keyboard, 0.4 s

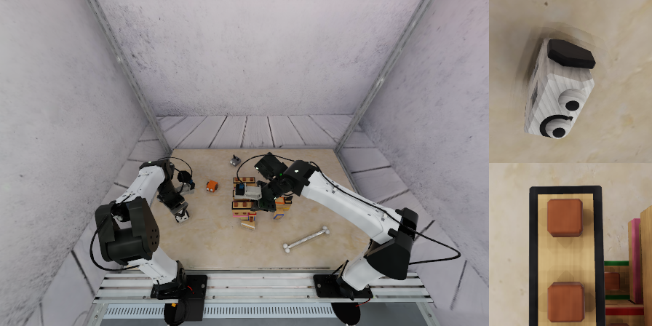R 33 558 273, -50 87 0, -2 -1 100, 31. L -302 672 308, 1 99 -16, 79 -11 -61, 83. Camera 784, 0 76 65, 100 0 0

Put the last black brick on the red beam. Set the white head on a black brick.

R> r1 x31 L> f12 s2 i3 e9 l1
